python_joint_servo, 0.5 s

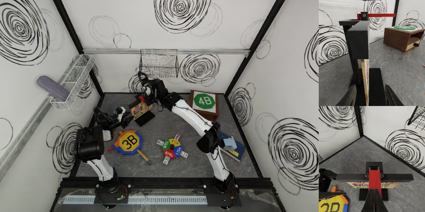R joints 44 128 136 -39 1 0, 445 137 292, 62 59 -51, 69 -72 0, 0. L joints 12 101 36 52 60 13, 403 245 143, 66 -75 -11, -75 -66 -1, 46. Camera -137 52 894, 64 -1 -77, 0 -100 1
right.servo_j([0.772, 2.240, 2.371, -0.677, 0.014, 0.000])
right.gripper.move(0.000)
left.servo_j([0.208, 1.770, 0.626, 0.901, 1.051, 0.221])
left.gripper.move(0.046)

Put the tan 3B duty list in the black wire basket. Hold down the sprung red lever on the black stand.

right.servo_j([0.773, 2.231, 2.370, -0.665, 0.012, 0.006])
left.servo_j([0.153, 1.830, 0.668, 0.948, 0.962, 0.178])
left.gripper.move(0.045)
